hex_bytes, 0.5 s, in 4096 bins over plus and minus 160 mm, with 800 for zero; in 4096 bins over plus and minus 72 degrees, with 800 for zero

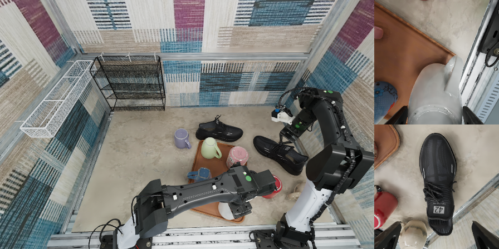R 453 618 430, -1 100 6, 77 -3 64, 92. L 169 676 165, 10 99 4, 30 1 -95, 68. Camera 799, -1 77 63, 100 1 0

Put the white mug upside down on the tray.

7A87DC91A82E7F580E0088EF56483781F891861B7D
